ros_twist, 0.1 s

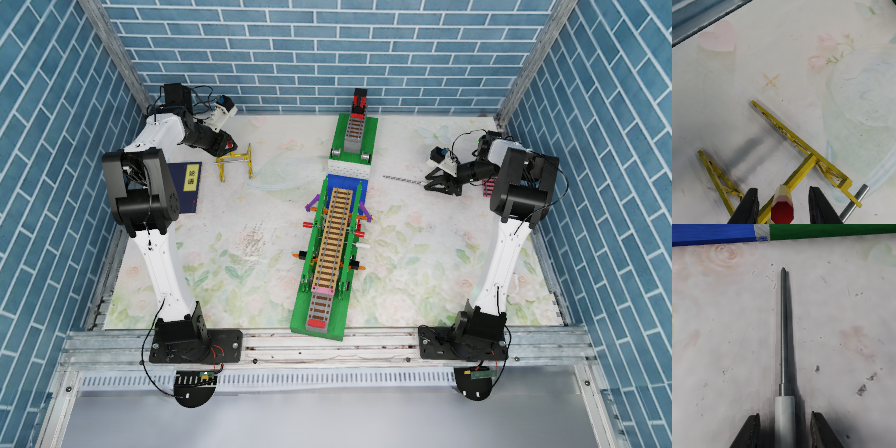R 464 -293 18, 19 74 -65, 97 -26 -1, 32. L 532 284 103, 46 -42 -78, -61 -79 6, 33. Camera -171 13 890, 49 -3 -87, -1 -100 2

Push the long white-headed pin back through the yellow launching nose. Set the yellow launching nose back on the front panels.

right_twist: {linear: {x: 0.000, y: 0.000, z: 0.000}, angular: {x: 0.00, y: 0.00, z: 0.00}}
right_gripper: {position: 0.033}
left_twist: {linear: {x: 0.001, y: -0.008, z: 0.000}, angular: {x: -0.03, y: -0.01, z: -0.02}}
left_gripper: {position: 0.032}
